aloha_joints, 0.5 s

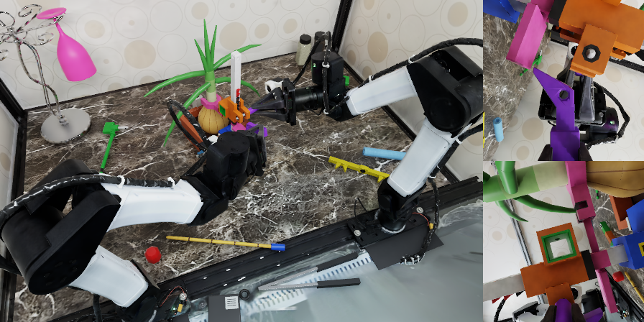R joints 14 89 39 34 -65 86, 312 -72 189, 19 98 -12, -22 -7 -97, 13. L joints -67 80 32 38 -22 -110, 225 -44 197, 71 -68 -17, 32 9 94, 19. Camera -237 166 730, 59 -21 -78, -34 -94 0
[-1.171, 1.394, 0.566, 0.661, -0.387, -1.920, 0.20, 0.238, 1.560, 0.672, 0.590, -1.131, 1.504, 0.14]

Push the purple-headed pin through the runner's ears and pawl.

[-1.171, 1.394, 0.566, 0.661, -0.387, -1.920, 0.00, 0.201, 1.571, 0.679, 0.570, -1.167, 1.476, 0.00]
